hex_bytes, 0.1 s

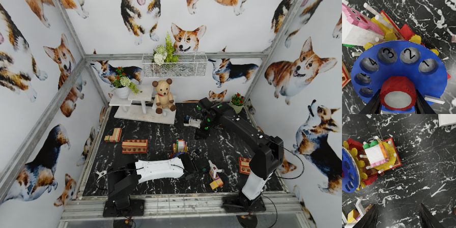R 148 695 454, -27 95 11, 30 -3 95, 57. L 59 784 312, -4 85 52, 72 39 -57, 42. Camera 884, 0 76 65, 100 0 0

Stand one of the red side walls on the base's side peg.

80080080080080080061E8007FE805800800800FEB
